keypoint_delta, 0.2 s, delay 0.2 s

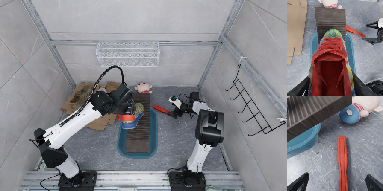R 204 800 553, -69 61 38, 49 1 87, 94. L -75 611 420, 26 84 48, 97 -22 -13, 63. Camera 899, 1 76 65, 100 -1 0

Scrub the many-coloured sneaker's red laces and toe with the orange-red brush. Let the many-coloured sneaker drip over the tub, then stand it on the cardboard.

R500500500498500496502500504 L444497516472455561552435558
